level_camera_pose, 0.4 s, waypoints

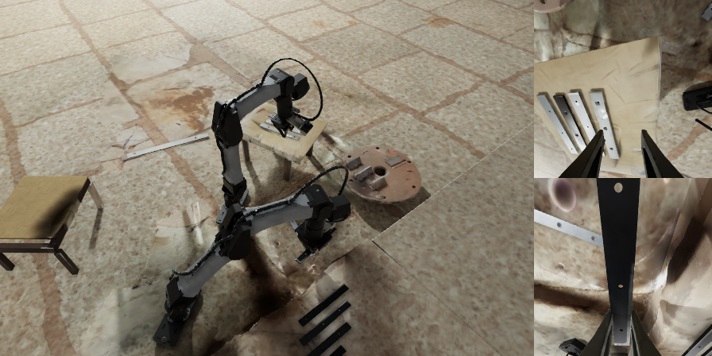R 142 981 625, 0 100 0, 70 0 -71, 21. L 79 861 1077, 12 99 11, -63 16 -76, 42. Camera 1112, 0 72 69, 100 0 0
R536745406500600500570500429021 L520715519512599511437516424042

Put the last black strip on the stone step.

R537740378501600499563499423000 L523723494509599510428513431042
